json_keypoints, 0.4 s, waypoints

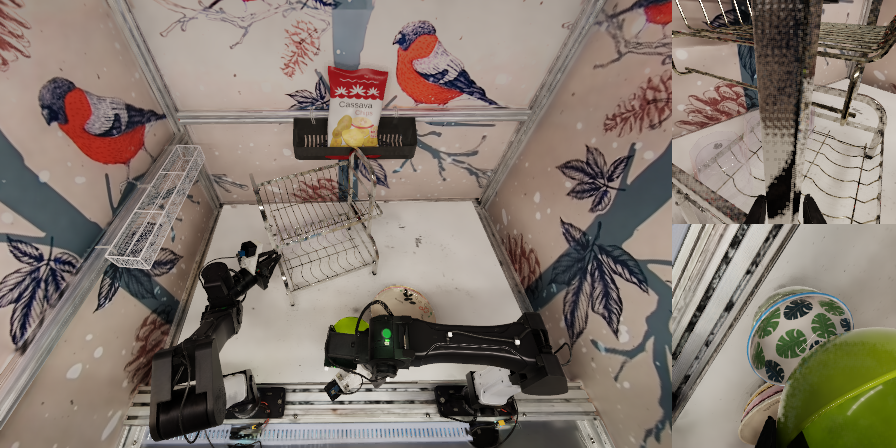R 67 -10 182, 21 3 -98, 79 59 19, 5. L 346 245 202, 77 -63 -10, -63 -78 2, 21. Camera -111 62 898, 64 0 -77, -1 -100 -1
{"right": {"points": [41.6, -13.1, 298.9, 57.1, -16.9, 179.3, 76.6, -2.4, 184.0]}, "left": {"points": [253.4, 320.1, 214.4, 333.0, 228.8, 202.8, 358.8, 260.5, 202.0]}}

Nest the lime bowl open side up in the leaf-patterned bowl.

{"right": {"points": [40.2, -19.2, 296.9, 58.9, -28.6, 178.3, 74.8, -17.0, 181.6]}, "left": {"points": [253.4, 320.2, 214.4, 339.6, 237.0, 202.5, 352.2, 252.5, 202.1]}}
